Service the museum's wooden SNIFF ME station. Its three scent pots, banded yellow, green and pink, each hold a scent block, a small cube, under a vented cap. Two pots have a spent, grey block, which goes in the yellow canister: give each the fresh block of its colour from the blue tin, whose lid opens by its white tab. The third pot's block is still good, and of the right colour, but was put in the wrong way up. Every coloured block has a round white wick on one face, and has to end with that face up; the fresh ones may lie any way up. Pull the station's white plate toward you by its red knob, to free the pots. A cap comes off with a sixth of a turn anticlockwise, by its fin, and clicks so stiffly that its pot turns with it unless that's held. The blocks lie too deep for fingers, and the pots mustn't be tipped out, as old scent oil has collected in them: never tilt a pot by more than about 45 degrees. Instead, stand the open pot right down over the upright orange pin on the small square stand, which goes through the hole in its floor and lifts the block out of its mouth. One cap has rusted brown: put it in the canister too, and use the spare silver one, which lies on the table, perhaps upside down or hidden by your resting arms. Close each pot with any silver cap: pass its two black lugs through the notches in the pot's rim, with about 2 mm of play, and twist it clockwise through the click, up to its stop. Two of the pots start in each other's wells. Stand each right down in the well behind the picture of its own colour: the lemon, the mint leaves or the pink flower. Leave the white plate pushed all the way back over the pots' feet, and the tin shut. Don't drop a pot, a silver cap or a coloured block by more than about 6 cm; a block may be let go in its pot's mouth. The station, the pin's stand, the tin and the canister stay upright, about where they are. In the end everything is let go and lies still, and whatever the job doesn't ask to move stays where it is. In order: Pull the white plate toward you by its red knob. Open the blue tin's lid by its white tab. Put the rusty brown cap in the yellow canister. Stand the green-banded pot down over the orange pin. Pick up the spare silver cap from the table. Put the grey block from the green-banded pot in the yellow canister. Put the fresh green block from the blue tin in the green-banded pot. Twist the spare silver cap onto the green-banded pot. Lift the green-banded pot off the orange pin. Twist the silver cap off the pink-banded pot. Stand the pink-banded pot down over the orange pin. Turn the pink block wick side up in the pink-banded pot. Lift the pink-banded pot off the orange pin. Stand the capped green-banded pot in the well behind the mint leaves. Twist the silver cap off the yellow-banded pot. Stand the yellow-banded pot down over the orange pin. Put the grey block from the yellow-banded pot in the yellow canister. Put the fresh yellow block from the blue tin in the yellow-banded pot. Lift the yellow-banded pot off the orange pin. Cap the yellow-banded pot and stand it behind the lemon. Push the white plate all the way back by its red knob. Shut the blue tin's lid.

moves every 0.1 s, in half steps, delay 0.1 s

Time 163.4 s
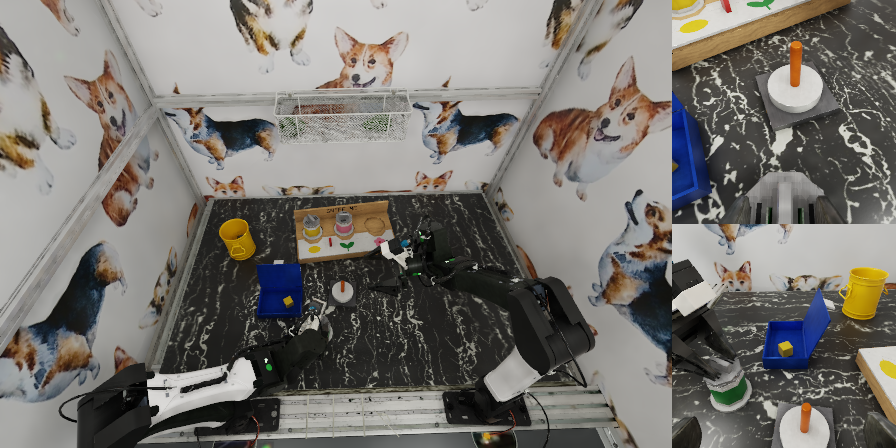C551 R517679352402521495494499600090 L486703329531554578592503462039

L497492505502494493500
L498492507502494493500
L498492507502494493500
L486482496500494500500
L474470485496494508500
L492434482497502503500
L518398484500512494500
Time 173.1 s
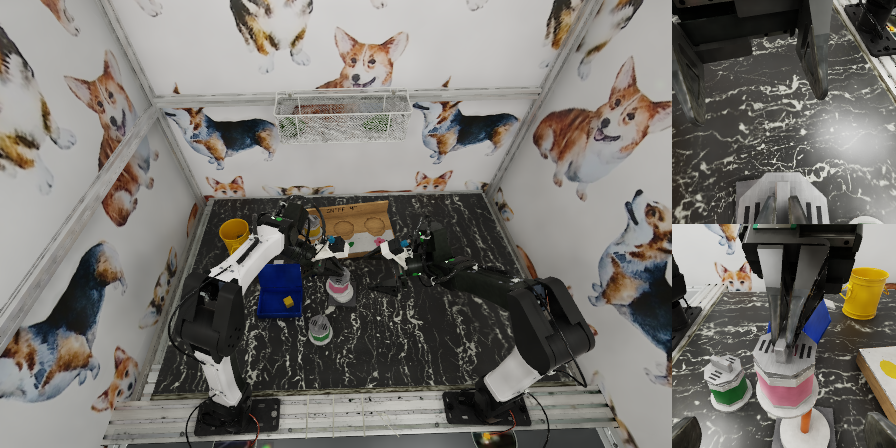C551 R517679352402521495494499600090 L501679351581557485482500402008

L510472491496502487493
L509472489496502487493
L509472489496504487493
L509472489494504489493
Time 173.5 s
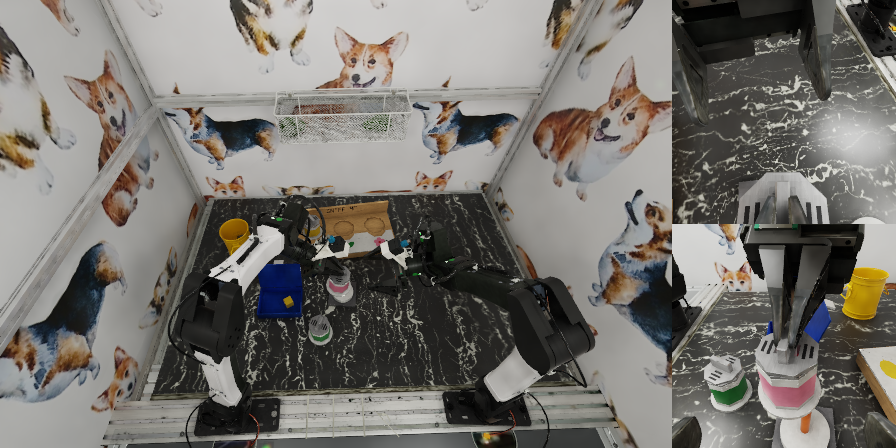C551 R517679352402521495494499600090 L501679352581557486482501402008

L509470489494504489493
L509470489494504487493
L510470491496504487493
L510470491496504487493
L510470491496504487493
L510470491496504487493
L510470491496504487493
L508472493496502489493
L507476496499502492493
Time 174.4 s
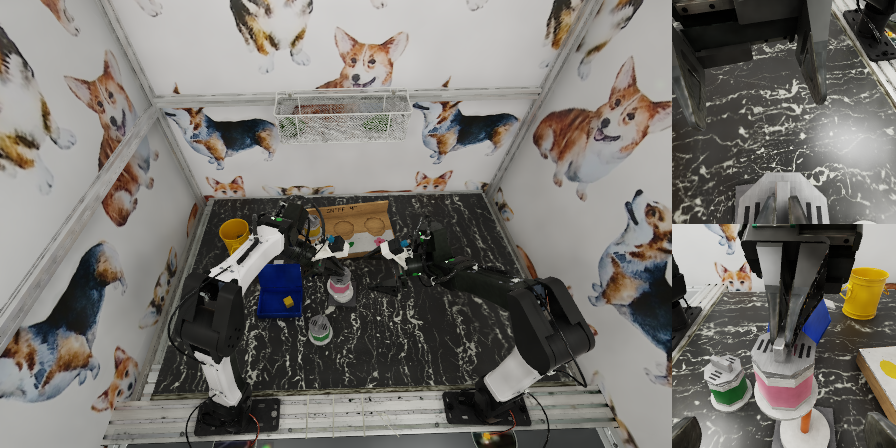C551 R517679352402521495494499600090 L502678351582554484481499402008

L506482498500502494493
L504486499
L503486501
L503488501
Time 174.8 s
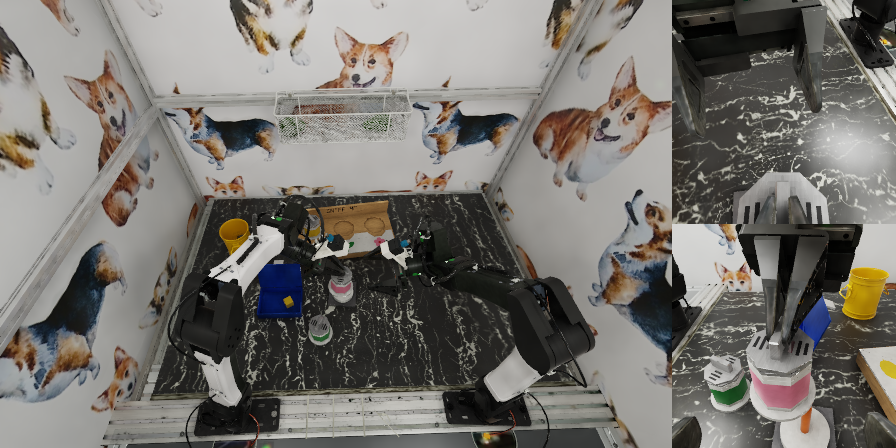C551 R517679352402521495494499600090 L502677350583553483481499402008

L503488501
L503490501
L503490501
L503490501
L503492501
